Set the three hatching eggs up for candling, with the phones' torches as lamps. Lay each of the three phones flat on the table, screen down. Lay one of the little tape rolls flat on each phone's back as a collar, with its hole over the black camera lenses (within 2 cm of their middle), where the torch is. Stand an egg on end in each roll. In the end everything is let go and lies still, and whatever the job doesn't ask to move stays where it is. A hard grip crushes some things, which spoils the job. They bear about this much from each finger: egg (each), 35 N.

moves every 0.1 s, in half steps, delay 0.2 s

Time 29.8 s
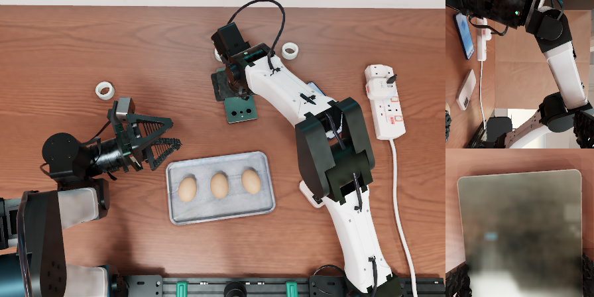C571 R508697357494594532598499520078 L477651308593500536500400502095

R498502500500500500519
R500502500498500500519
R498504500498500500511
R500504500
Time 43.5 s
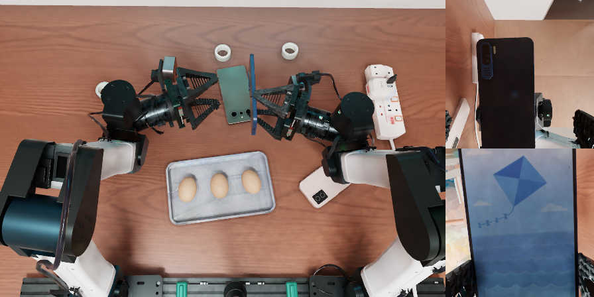C571 R515654325405503532501600495075 L497651331593501537500400502095

R500484498
R500494498
hold
hold
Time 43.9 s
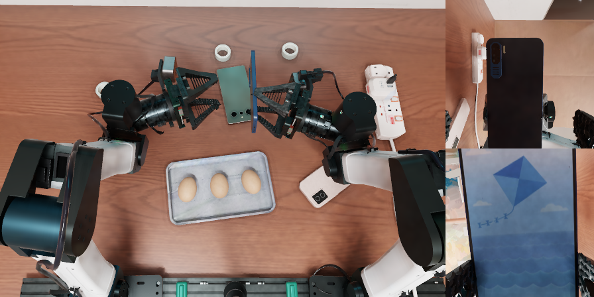C571 R515651325406501533500600498075 L497651331593501537500400502095

hold
L512500505
L527500510
L545500516502500500500
L552504522
L548514524
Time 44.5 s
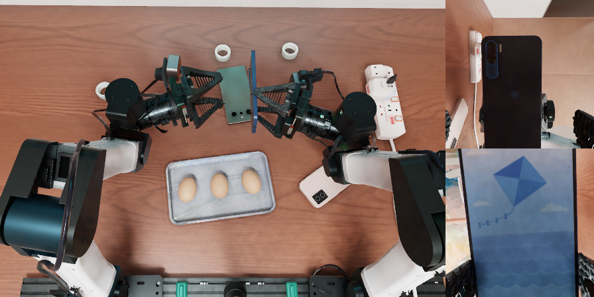C571 R515651325406501533500600498075 L502649332594500535500400500095

L540518523
L532518520498494502500
L525518516
L519518514
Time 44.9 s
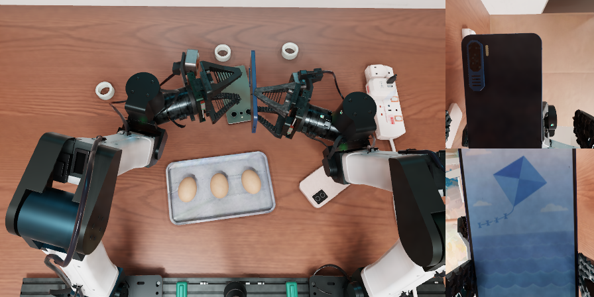C571 R515651325406501533500600498075 L510649333594500534500400500095

L517518513
L513520513
L513520511
L513520509
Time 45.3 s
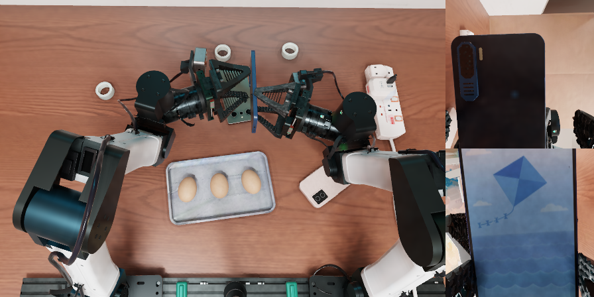C571 R515651325406501533500600498075 L514649334594500535500400499095

L515520509
L509518507
L503520510
L499520508
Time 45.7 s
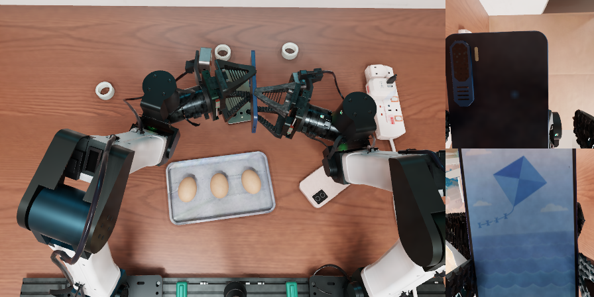C571 R515651325406501533500600498075 L516649334594500535500400499095

L499520508
L499520508
L499520508
L498516506
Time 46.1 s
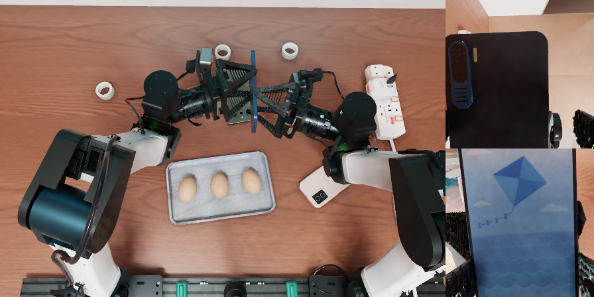C571 R515651325406501533500600498075 L516649334594500535500400499095

L498508504
hold
hold
hold
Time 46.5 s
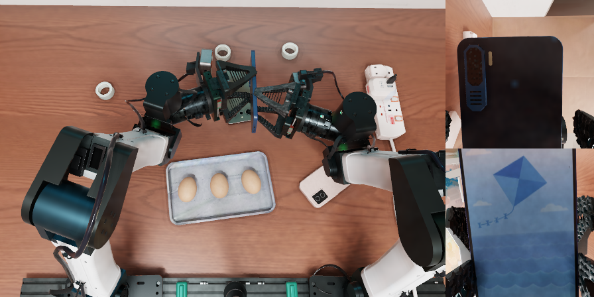C571 R515651325406501533500600498075 L516651335593501536501400501095

L500502500500500500495
L500500500500500500495
L500500500500500500490
L500500500500500500490
L500500500500500500490
L500500500500500500490
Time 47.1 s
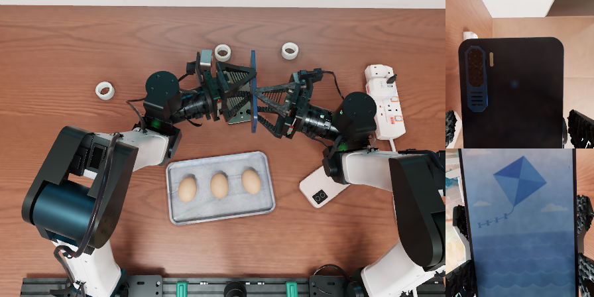C571 R515651325406501533500600498075 L516651335593501536501400501082

L500500500500500500490
L500502500500500500490
L500500500500500500495
L500502500500500500495
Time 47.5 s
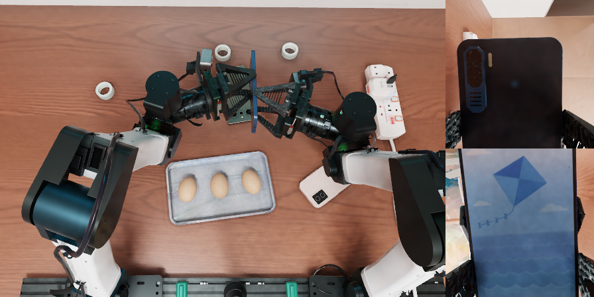C571 R515651325406501533500600498075 L516651335593501536501400501075

R500500500502500500521 L500500500500500500495
R500500500502500500521 L500502500500500500505
R500502500500500500512
R500504500 L500492498
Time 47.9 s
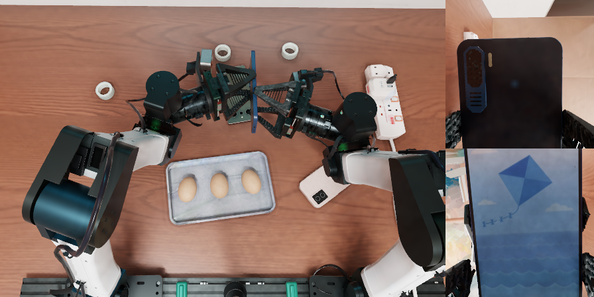C571 R515651325406500533500600499095 L516652335593502536501400502075

R500504500 L500490498
R500504500 L500492498
R512504501 L490492499
R526504500 L480492498
R544506502500500494500 L457494495502502504500
R565508507499502490500 L437498493505504510500
R563506513507502483500 L422504480508508521500
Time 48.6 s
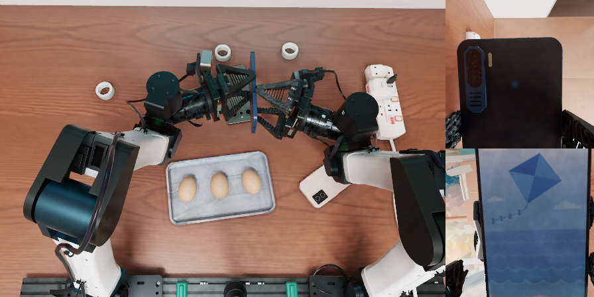C571 R518651325406501533501600498095 L515653336593502537502400502075

R552498518516500477500 L423500464516514529500
R539496531526498470500 L432492449525522532500
R536492543537498463500 L438490447533526535500
R535496557545498456500 L442490449539528535500
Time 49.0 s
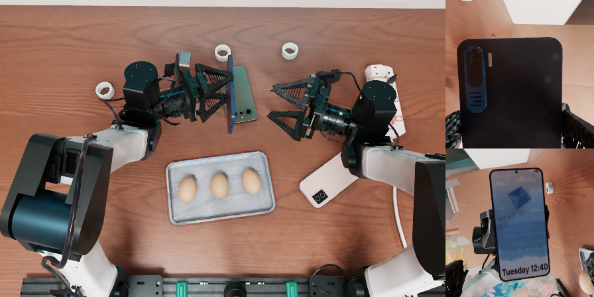C571 R527657328407515534511599487095 L501658335591519536517402510075

R535500565546498450500 L444482458547528534500
R536508577548500446500 L443470468553530534500
R539522583543502442500 L442468473553530534500
R541542585535504441495 L438474477555530536500
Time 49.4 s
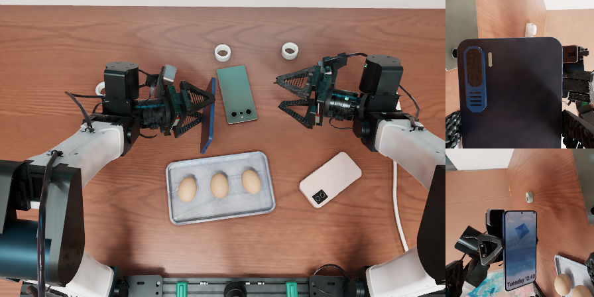C571 R530656335411530534531595498095 L490665326588540526539408509075

R541554585529506439495 L436484477553530540500
R539554585525506440490 L434492477550530542500
R537554583521506438490 L432496477546528544500
R535556581519506438490 L430500480544528545500
